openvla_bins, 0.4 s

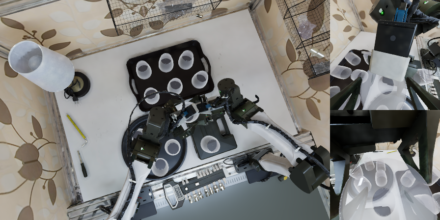R 90 16 769, -92 27 29, -24 -96 13, 70. L 87 12 721, 74 -38 56, 51 85 -11, 94. Camera 974, 0 -11 -99

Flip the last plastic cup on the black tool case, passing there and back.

128 129 128 127 127 126 79 127 127 128 128 127 127 95
